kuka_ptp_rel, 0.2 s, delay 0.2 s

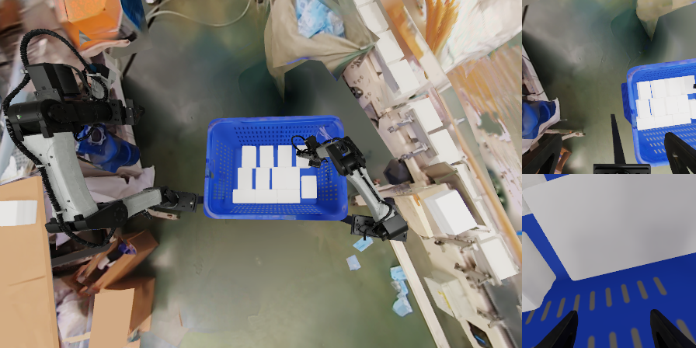R joints 36 186 108 -13 7 -48, 328 -217 498, 5 -11 -99, 99 -11 7, 64. L joints 13 77 98 -85 7 11, 271 475 1177, 46 -1 -89, 0 -100 2, 94. Camera 59 -3 1757, 11 8 -99, 13 -99 -6

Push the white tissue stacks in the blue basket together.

R: PTP_REL {A1 0.00, A2 -0.21, A3 -0.56, A4 0.29, A5 -0.21, A6 0.31}
R: GRIP(63.8)
